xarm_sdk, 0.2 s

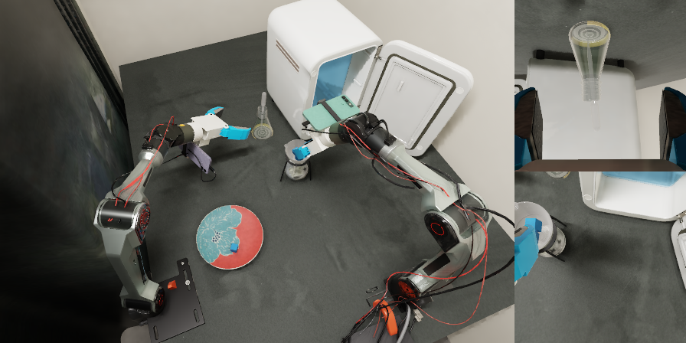R 405 -110 177, 42 25 -87, 51 -86 0, 28. L 549 111 160, 61 -59 -52, 71 70 4, 119. Camera -173 50 962, 54 -1 -84, -4 -100 -2
right.set_servo_cartesian([404.9, -110.0, 176.7, 179.9, -29.0, 31.0])
right.set_gripper_position(154)
left.set_servo_cartesian([549.5, 111.1, 160.3, 175.6, 58.6, 130.8])
left.set_gripper_position(642)

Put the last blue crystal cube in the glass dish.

right.set_servo_cartesian([365.4, -97.6, 191.4, 180.8, -27.9, 33.5])
right.set_gripper_position(150)
left.set_servo_cartesian([549.5, 111.1, 160.1, 175.6, 58.6, 130.8])
left.set_gripper_position(645)
